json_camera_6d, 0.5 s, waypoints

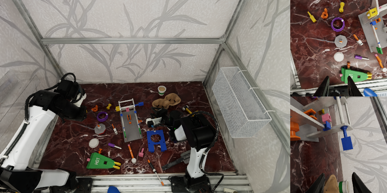R 47 94 936, -69 -44 57, 11 -85 -52, 47. L -313 98 725, 4 36 93, 99 11 -8, 31. Camera 892, 0 -63 -78
{"right": {"position": [0.047, 0.094, 0.936], "rotation": [-0.711, 0.295, -0.638, 0.110, -0.850, -0.515], "gripper": 0.047}, "left": {"position": [-0.313, 0.098, 0.725], "rotation": [0.131, -0.927, 0.350, 0.991, 0.107, -0.085], "gripper": 0.031}}

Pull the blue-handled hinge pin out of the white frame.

{"right": {"position": [0.030, 0.079, 0.928], "rotation": [-0.537, 0.641, -0.549, 0.005, -0.648, -0.762], "gripper": 0.047}, "left": {"position": [-0.313, 0.098, 0.725], "rotation": [0.131, -0.927, 0.351, 0.991, 0.107, -0.085], "gripper": 0.030}}
